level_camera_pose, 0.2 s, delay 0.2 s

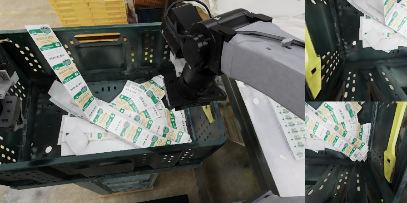R 104 458 219, 1 100 10, 98 -3 20, 31. L -297 501 172, 0 100 7, 100 0 2, 38. Camera 588, 6 90 43, 100 -7 0
R526615305501600510598497520031 L426625293500600507600500502038

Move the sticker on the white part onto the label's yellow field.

R526629303504600500598496520030 L426640293500600500600500496037
